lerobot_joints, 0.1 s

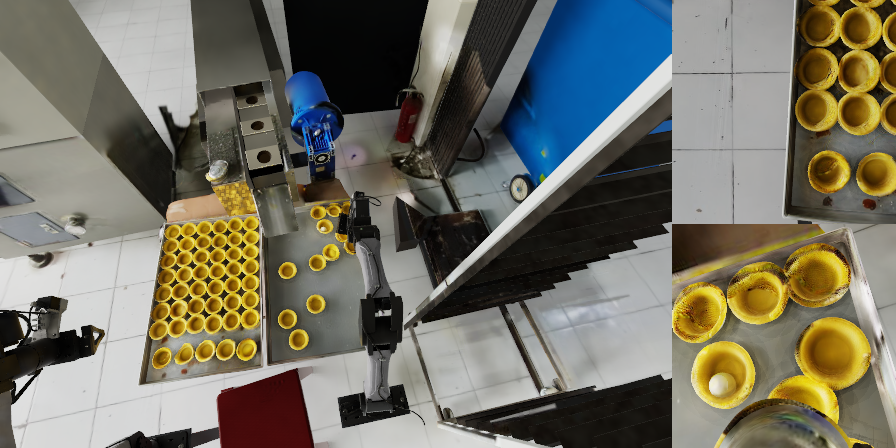R joints -5 121 106 -34 -6 13, 565 -355 145, 65 6 -76, -20 -95 -24, 56. L joints 14 77 98 -84 5 10, 275 378 294, 44 2 -90, 3 -100 -1, 92. Camera 45 -217 1062, 49 -9 -87, -18 -98 0
{"right_j1.pos": -5.3, "right_j2.pos": 121.1, "right_j3.pos": 105.9, "right_j4.pos": -34.3, "right_j5.pos": -6.4, "right_j6.pos": 13.3, "right_grip.pos": 61, "left_j1.pos": 13.5, "left_j2.pos": 77.0, "left_j3.pos": 97.6, "left_j4.pos": -84.0, "left_j5.pos": 5.5, "left_j6.pos": 10.5, "left_grip.pos": 100}

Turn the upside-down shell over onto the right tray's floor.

{"right_j1.pos": -4.9, "right_j2.pos": 123.6, "right_j3.pos": 108.5, "right_j4.pos": -42.8, "right_j5.pos": -20.3, "right_j6.pos": 31.5, "right_grip.pos": 59, "left_j1.pos": 13.5, "left_j2.pos": 77.0, "left_j3.pos": 97.6, "left_j4.pos": -84.0, "left_j5.pos": 5.5, "left_j6.pos": 10.5, "left_grip.pos": 100}
